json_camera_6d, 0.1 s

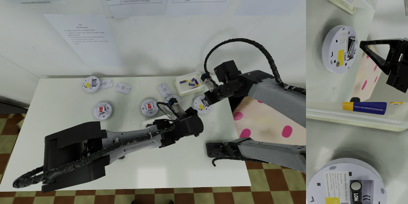R 288 -18 596, -10 21 97, 90 -40 18, 0. L 200 46 524, 67 -36 65, 40 -56 -73, 0. Camera 627, 1 -34 -94
{"right": {"position": [0.288, -0.018, 0.596], "rotation": [-0.423, -0.894, 0.149, 0.900, -0.397, 0.179], "gripper": 0.000}, "left": {"position": [0.200, 0.046, 0.524], "rotation": [-0.626, -0.745, 0.230, 0.398, -0.559, -0.728], "gripper": 0.000}}

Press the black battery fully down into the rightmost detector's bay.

{"right": {"position": [0.288, -0.015, 0.597], "rotation": [-0.427, -0.889, 0.164, 0.901, -0.403, 0.159], "gripper": 0.000}, "left": {"position": [0.200, 0.046, 0.524], "rotation": [-0.626, -0.745, 0.230, 0.397, -0.559, -0.728], "gripper": 0.000}}
